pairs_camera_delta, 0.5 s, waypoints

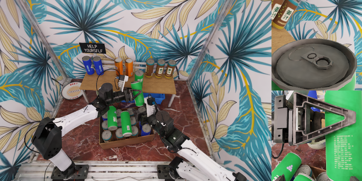R 21 93 697, -59 -50 63, 80 -29 52, 74. L 11 3 741, 92 -26 28, 33 15 -93, 56. Camera 896, 2 -63 -78

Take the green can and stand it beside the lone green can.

R: position x=-58 y=+46 z=-30 rotation rx=-29.2 ry=+26.5 rz=-1.0 grip=+1 | L: position x=-84 y=-67 z=+14 rotation rx=+22.6 ry=-28.0 rz=-6.6 grip=-12
